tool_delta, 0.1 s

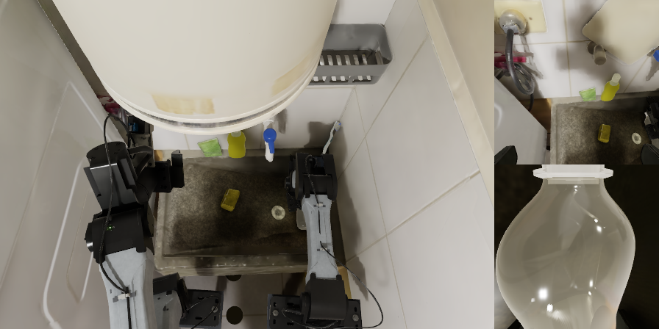R 235 1224 429, 32 95 2, 94 -32 8, 63. L -179 619 325, 4 56 83, 100 -1 -5, 92. Camera 1097, 1 90 44, 100 -1 0

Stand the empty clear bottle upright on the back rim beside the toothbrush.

R500500500500500500494 L500500500500500500500
